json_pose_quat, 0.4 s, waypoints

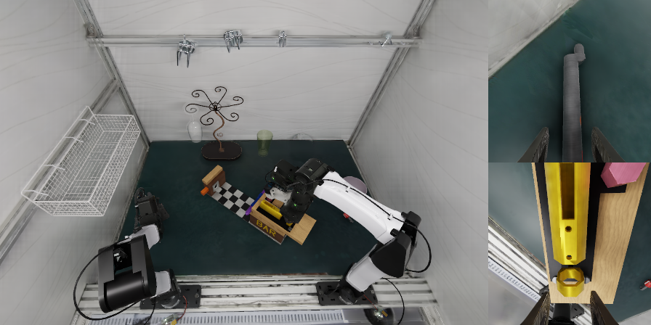R 202 -112 202, 0 0 -100, 78 -63 0, 40. L 304 430 45, 63 37 -68, 58 -81 10, 41. Camera -135 66 887, 64 -2 -76, -2 -100 1
{"right": {"position": [0.202, -0.112, 0.202], "rotation": [0.002, -0.902, -0.431, 0.001], "gripper": 0.040}, "left": {"position": [0.304, 0.430, 0.045], "rotation": [0.076, -0.867, -0.300, -0.391], "gripper": 0.041}}

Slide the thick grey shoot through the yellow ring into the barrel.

{"right": {"position": [0.198, -0.091, 0.255], "rotation": [0.030, -0.810, -0.564, -0.158], "gripper": 0.039}, "left": {"position": [0.327, 0.442, 0.022], "rotation": [0.074, -0.864, -0.307, -0.392], "gripper": 0.040}}
